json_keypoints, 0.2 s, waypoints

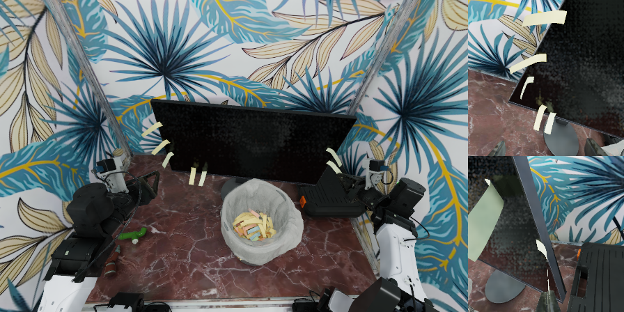R 349 -376 312, 88 43 -17, 39 -89 -23, 1. L 293 255 372, 95 -22 -22, -10 -88 46, 65. Camera -74 21 847, 69 -4 -72, -2 -100 3
{"right": {"points": [243.1, -428.5, 332.5, 345.1, -367.1, 314.0, 353.3, -385.8, 309.3]}, "left": {"points": [178.8, 282.1, 397.7, 288.5, 217.8, 391.3, 297.1, 292.7, 351.9]}}

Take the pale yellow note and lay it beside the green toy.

{"right": {"points": [240.4, -432.5, 329.9, 344.4, -375.1, 310.0, 351.6, -393.3, 305.6]}, "left": {"points": [178.8, 282.1, 397.8, 288.7, 218.6, 390.9, 297.0, 292.1, 352.3]}}
